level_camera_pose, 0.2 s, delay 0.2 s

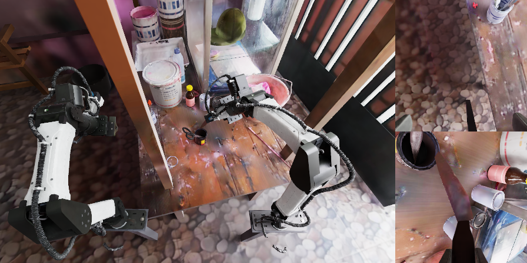R 96 638 528, -35 80 49, -39 -59 71, 21. L -359 585 408, -2 88 47, 100 2 0, 93. Camera 826, -1 83 56, 100 1 0
R524660382465580549461441571021 L410646352498588547600502500093

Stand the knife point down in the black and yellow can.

R526664383465580550461440570010 L410646352498588547600502500094
